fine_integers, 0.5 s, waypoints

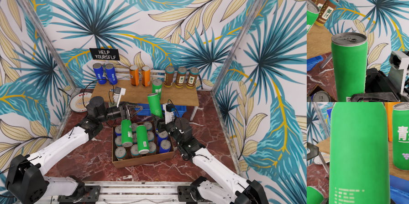R 318 -92 280, 81 57 -14, 54 -82 -20, 56. L 321 6 337, 36 -93 -5, -69 -31 66, 87. Camera -98 -59 896, 63 -2 -78, 0 -100 2
31845,-9244,28044,-19980,-4219,-16350,5595,32120,561,33691,16596,-4083,9297,8717

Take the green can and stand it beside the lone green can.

31876,-9357,27979,-19998,-4214,-16344,4418,35880,-6878,32311,16387,-4035,9853,8634
